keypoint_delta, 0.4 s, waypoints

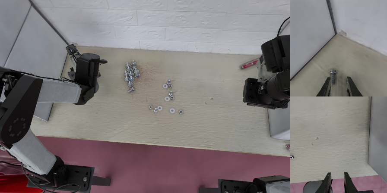R 295 554 239, 6 97 24, 98 -1 -20, 23. L -279 665 439, -42 50 76, 88 0 48, 28. Camera 703, -4 91 41, 100 4 0

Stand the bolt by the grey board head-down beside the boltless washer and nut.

R500500500504500499496500501 L486526501489501495498500497
